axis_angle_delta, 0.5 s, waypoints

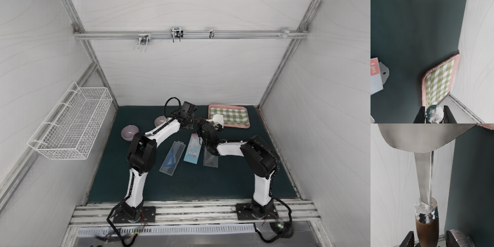R 478 -48 154, 97 16 -20, -21 2 -98, 33. L 494 4 154, 64 -31 -70, 72 -6 69, 18. Camera -136 63 877, 64 -2 -77, -2 -100 0

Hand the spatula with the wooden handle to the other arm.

right position: -3.9 -0.9 0.5; rotation: -0.41 0.72 -0.56 1.6; gripper: 3.4
left position: -0.1 0.7 0.5; rotation: -0.37 -0.13 -0.92 1.1; gripper: 0.6
